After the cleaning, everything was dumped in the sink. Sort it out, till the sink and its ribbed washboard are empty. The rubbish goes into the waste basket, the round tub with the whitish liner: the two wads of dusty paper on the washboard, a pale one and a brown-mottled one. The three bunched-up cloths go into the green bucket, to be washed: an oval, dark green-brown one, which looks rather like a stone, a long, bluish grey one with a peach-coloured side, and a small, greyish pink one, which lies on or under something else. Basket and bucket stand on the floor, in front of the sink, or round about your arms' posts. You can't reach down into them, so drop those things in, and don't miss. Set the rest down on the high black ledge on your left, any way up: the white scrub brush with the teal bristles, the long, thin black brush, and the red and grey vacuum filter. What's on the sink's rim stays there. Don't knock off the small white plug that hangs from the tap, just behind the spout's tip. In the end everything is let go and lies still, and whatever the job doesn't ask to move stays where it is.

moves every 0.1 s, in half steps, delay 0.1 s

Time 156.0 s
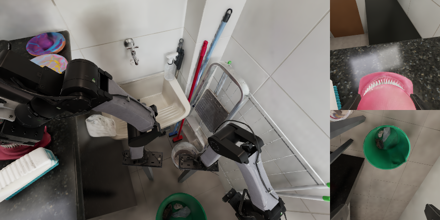C559 R579699243489599494557501418092 L406582287413547485483498598059

L504502502
L504500502
L504500502
L504500502
hold
L496500502
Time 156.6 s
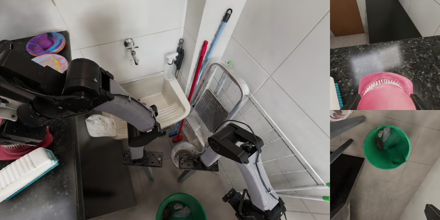C559 R579699243489599494557501418092 L407582287413548485482498598059

L496500502
L496500502
L496500502
L496500502500502502530
L496500502500502502530
L492488502500502506518
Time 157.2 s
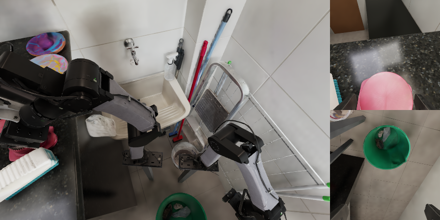C559 R579699243489599494557501418092 L408585287416552486482498598078

L490468500497502516500
L490464500497502518500
L490466500497500516500
L490468500497500516500
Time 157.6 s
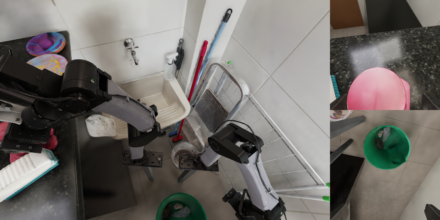C559 R579699243489599494557501418092 L408587287417554486482498598087

L492470500498500514500
L492478500498500510500
L496486502498500506500
L496494502
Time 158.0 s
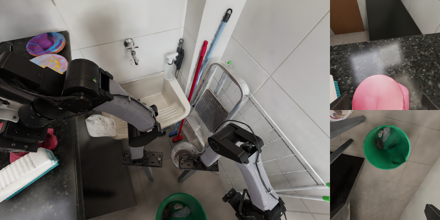C559 R579699243489599494557501418092 L408583287414549485482498598087

hold
L498504500
L498504498
L498504498
L498504498
L498504498
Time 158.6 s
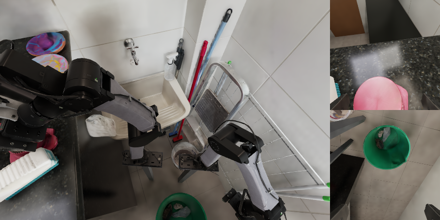C559 R579699243489599494557501418092 L408582287413547485482498598087

L498506498
L498508498
L500508500
L500508500
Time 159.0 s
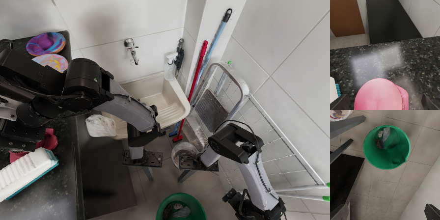C559 R579699243489599494557501418092 L407582287413547484482499598087

L500506500
L521472519500508512500
L543438537497514526500
L548442566497528526500
L549458586497538520500
L536482573500534510500
L520500573500534502500
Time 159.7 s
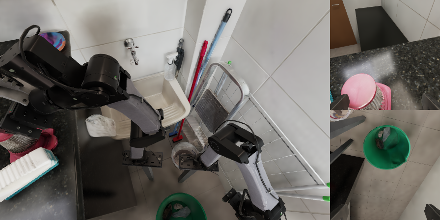C559 R579699243489599494557501418092 L413575297407537497496499600087

L508516574498536496500
L506518566498532494500
L514512562500532496500
L522504565500534500500
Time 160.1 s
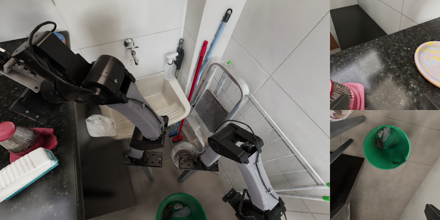C559 R579699243489599494557501418092 L414578310410541516517499599087

L522506559500530500500
L528506565500534498495
L532502569500536500495
L530500557502530500491
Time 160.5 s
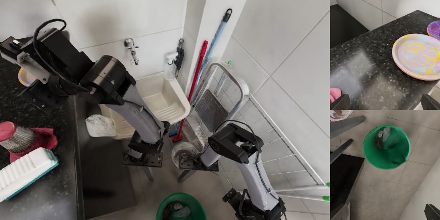C559 R579699243489599494557501418092 L417579321416543532535499594084

L532502557500532500490
L536506559500534498490
L534504553500530498491
L538510557500532498490
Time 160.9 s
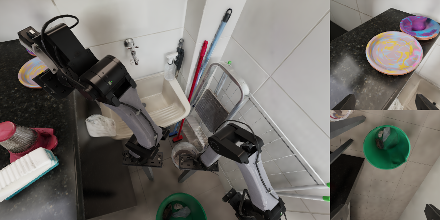C559 R579699243489599494557501418092 L422580332424544548553499585071

L542514561500534498490
L538514557500532498490
L536516551502528500490
L534524549502524500490
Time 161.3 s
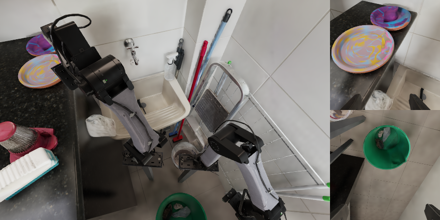C559 R579699243489599494557501418092 L428585343436549560568499573056

L540534553502526500492
L535538547502520500492
L527542541504514500495
L523546539504512500500
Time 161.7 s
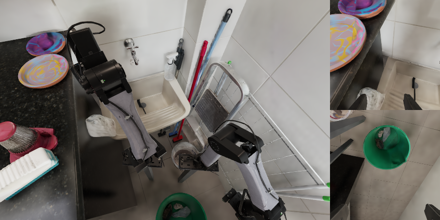C559 R579699243489599494557501418092 L435595352449554566579499561044

L519550533504508498500
L515552530504506498500
L513554528504504498500
L513556526502502498500
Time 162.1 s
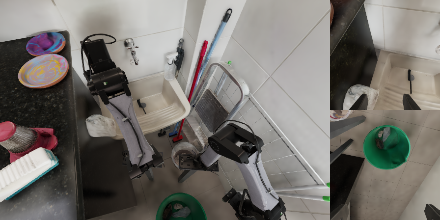C559 R579699243489599494557501418092 L440608357456560567583499556043

L513558524502502498500
L513558524502500496500
L513562522502500496500
L513562524502500496500
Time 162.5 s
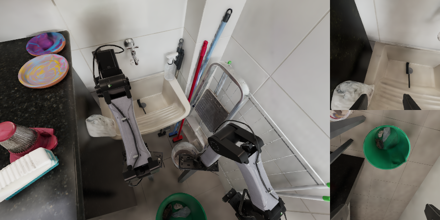C559 R579699243489599494557501418092 L443622361461565565585499553043

L513564524502500496500
L513562524502502496500
L513562526502502494500
L513562526502502494500
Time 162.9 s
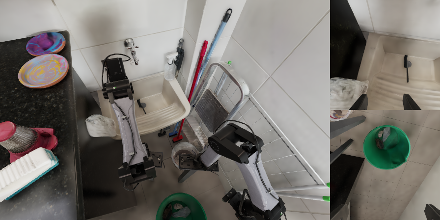C559 R579699243489599494557501418092 L446636365465570562586498551043

L515564528502502494500
L517566529502504494500
L517568529502504494500
L517568531502502494500
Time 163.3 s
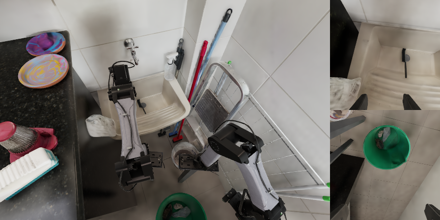C559 R579699243489599494557501418092 L449649368469575559587497549043

L519570533500504492500
L517572535498504492500
L517578537498504490500
L521580537498506490500
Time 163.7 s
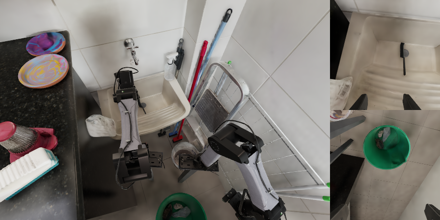C559 R579699243489599494557501418092 L451662371473578556588497548043

L523580537498506490500
L525578541498506488500
L525578543498506488500
L525578543498506488500
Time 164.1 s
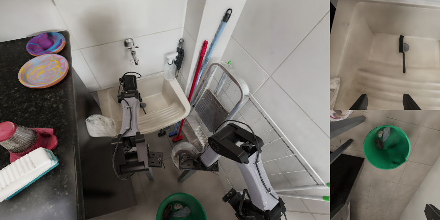C559 R579699243489599494557501418092 L453676375476582552589497546043

L525578543500508488500
L523578545500508488500
L523578547500506488500
L522578549500506488500
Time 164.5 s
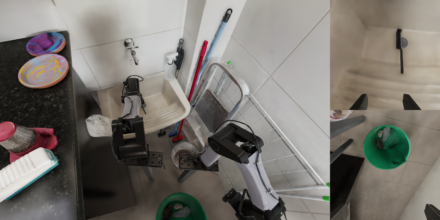C559 R579699243489599494557501418092 L456690380480585549589495545043

L524578549500506488500
L522578549500506488500
L520578551500506488500
L520576551500506488500
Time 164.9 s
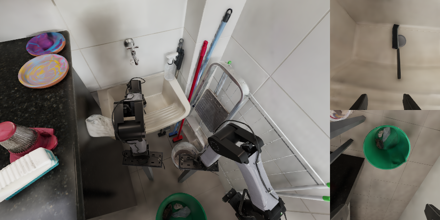C559 R579699243489599494557501418092 L458703386484587546590494543043

L520574555502506490500
L520564561504506490500
L518550567506506490500
L514536564508504490500
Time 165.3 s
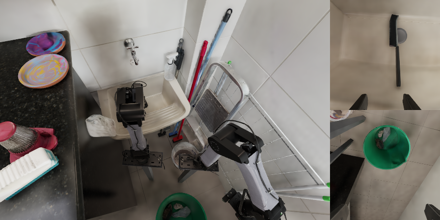C559 R579699243489599494557501418092 L459718390487590541591494542043

L512528556508504492500
L513522542506504492500
L513520534504504492500
L513518530502504492500
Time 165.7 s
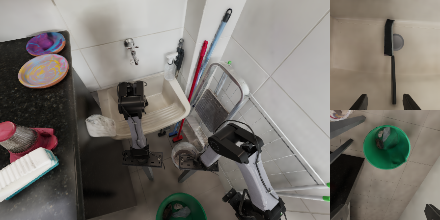C559 R579699243489599494557501418092 L460723397489590543591492541043

L513516526502504494500
L513516524500504494500
L513516520500504494500
L511518522500504494500
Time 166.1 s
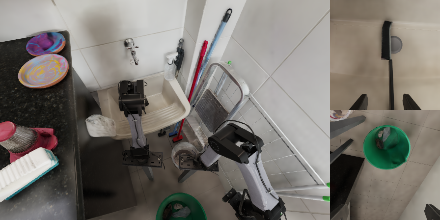C559 R579699243489599494557501418092 L460726399490590543591491541043

L511518520500504494500
L511514516500504494500
L512508512500502494500
L512504510500502494500
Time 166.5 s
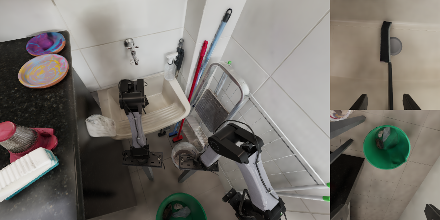C559 R579699243489599494557501418092 L460728401490590543591491540043

L512504510500502494500
L512504510500504494500
L510504508500504494500
L510504506500502494500
L508504502
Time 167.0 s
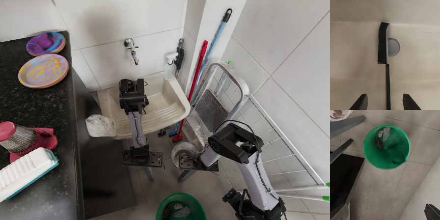C559 R579699243489599494557501418092 L461728402491590544591489540043

L504502500
hold
hold
hold
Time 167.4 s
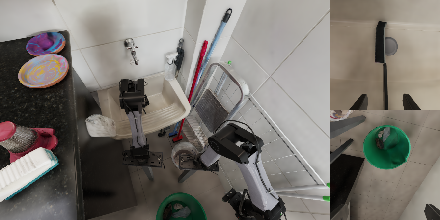C559 R579699243489599494557501418092 L462728402493590544591488539043

hold
L498528508
L498558514
L498556514
L498556514
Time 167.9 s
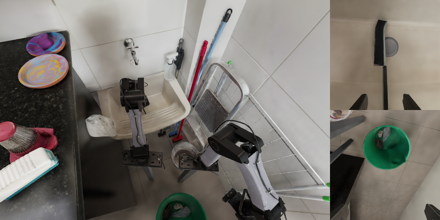C559 R579699243489599494557501418092 L462734403493590542591488540043

L497542524506498500500
L497542530508498500500
L497530520
L498524514
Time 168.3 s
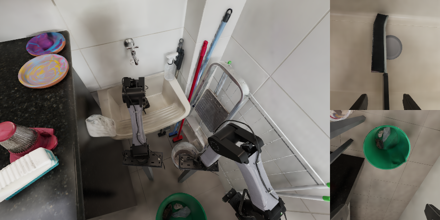C559 R579699243489599494557501418092 L462743405494591542591488540043

L498520514
L498522514
L498524508
L498520506
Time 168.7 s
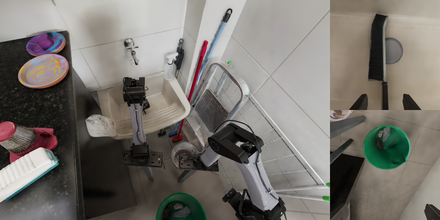C559 R579699243489599494557501418092 L462746406494590543591487540043

L498518506
L498518506
L498518506
L498516504
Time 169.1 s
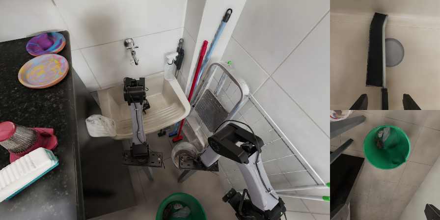C559 R579699243489599494557501418092 L461749407494590543591487540043

L498508502500500502494
L498504500500500502494
L498502500500500502488
L498502498500500502488
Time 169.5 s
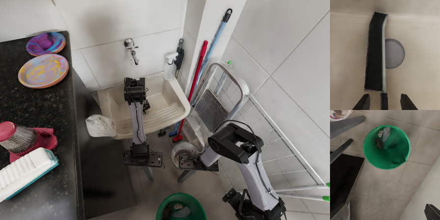C559 R579699243489599494557501418092 L461751408494590543591487540036

L498502498500500502488
L498504498500500502488
L498504496500500502488
L500504496498500500489
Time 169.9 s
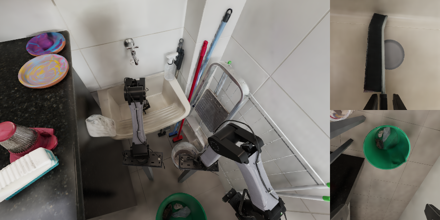C559 R579699243489599494557501418092 L462751408494590544591487540017

L500502496498500500492
L498502496498500500494
L498502494498500500495
L498502496498500500495
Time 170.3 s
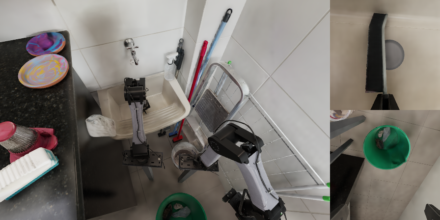C559 R579699243489599494557501418092 L462751408493589544591487540007

L500502494498500500495
L500502494498500500504
L500502494
L500502496
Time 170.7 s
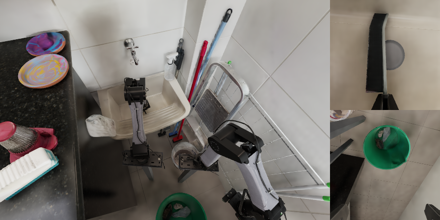C559 R579699243489599494557501418092 L461751408493589544591487540006

L500502494
L500502494
L500502494
L500502496
L500502496
L500502496
L500502496
L500502496
L500502496
L500502496
L500502496
L496452488
L493404480
L489358472
L489330470
L481334459504500504500
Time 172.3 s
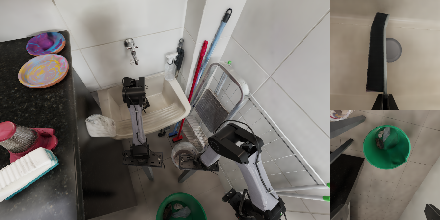C559 R579699243489599494557501418092 L461739406493590544591488540006

L472348441506496504500
L465372415506492506500
L459384407508490510500
L457388409510490512500
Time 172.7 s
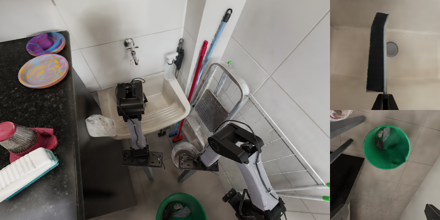C559 R579699243489599494557501418092 L458716398491587548590487541006

L455384413514490514500
L453376418515488516500
L455374419515486518500
L458368423515486518500
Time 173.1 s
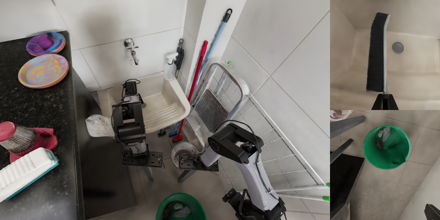C559 R579699243489599494557501418092 L453697386485582554589487545006

L460366425513486518500
L462362429511484518500
L464348441511484518500
L467332455515484520500
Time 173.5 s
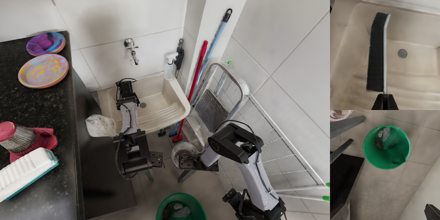C559 R579699243489599494557501418092 L449678376476577560587489549006

L469328457517484521500
L471332455517482521500
L471332453517482519500
L472330451517482519500
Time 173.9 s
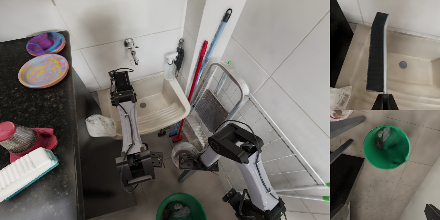C559 R579699243489599494557501418092 L446653372468569564585491552006

L472328451519480519500
L474330449519480519500
L474336449517480519500
L474340451515480516500
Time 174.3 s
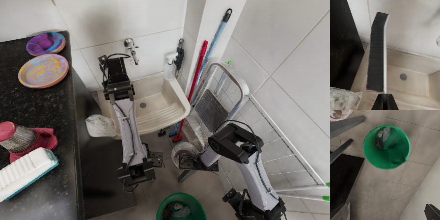C559 R579699243489599494557501418092 L444627368459559569582491556006

L474342451515478516500
L468344445515476516500
L464348439515474516500
L446368422512468514500
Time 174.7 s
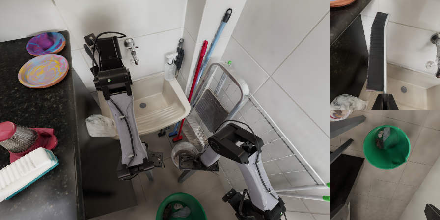C559 R579699243489599494557501418092 L441601364450550571579491561006

L433388412510464510500
L427430408502464506500
L437458414500470502500
L448478424498478500500
